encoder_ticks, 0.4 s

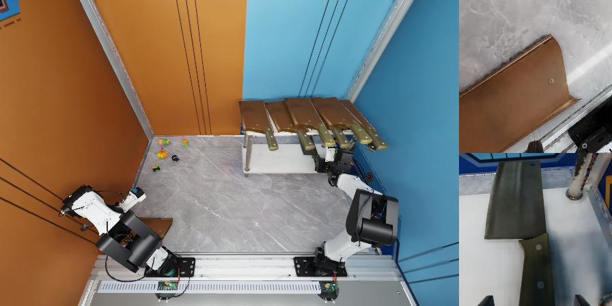R joints -16 92 54 2 -8 -6, 444 -411 125, 81 -9 -59, -11 -99 1, 59. L joints 59 81 69 -89 18 94, 140 433 148, 17 -32 -93, -57 -80 17, 0. Camera -136 53 891, 64 1 -77, 0 -100 -1
1863,3100,2665,2075,1957,1975,59,2714,2966,2829,1037,2251,3114,0

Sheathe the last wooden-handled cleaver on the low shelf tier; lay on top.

1859,3137,2713,2046,1934,1954,60,2714,2966,2829,1037,2251,3114,0
